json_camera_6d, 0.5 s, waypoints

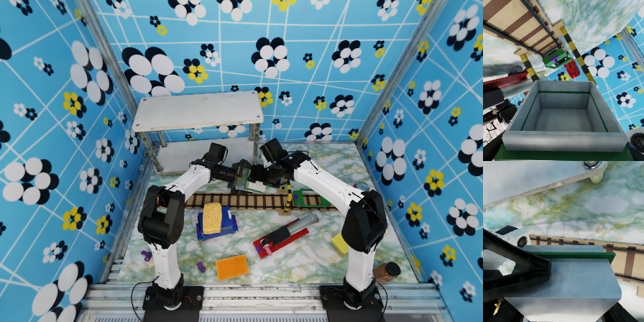R 66 79 877, -40 32 86, 91 25 33, 75. L 44 79 875, 91 26 33, 21 -96 17, 93. Camera 894, -1 -64 -77
{"right": {"position": [0.066, 0.079, 0.877], "rotation": [0.113, -0.914, 0.390, 0.908, 0.255, 0.334], "gripper": 0.075}, "left": {"position": [0.044, 0.079, 0.875], "rotation": [-0.365, 0.086, 0.927, 0.212, -0.962, 0.173], "gripper": 0.093}}

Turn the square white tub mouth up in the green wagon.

{"right": {"position": [0.068, 0.078, 0.877], "rotation": [0.118, -0.912, 0.392, 0.907, 0.259, 0.332], "gripper": 0.064}, "left": {"position": [0.046, 0.075, 0.870], "rotation": [-0.354, 0.068, 0.933, 0.218, -0.964, 0.153], "gripper": 0.092}}
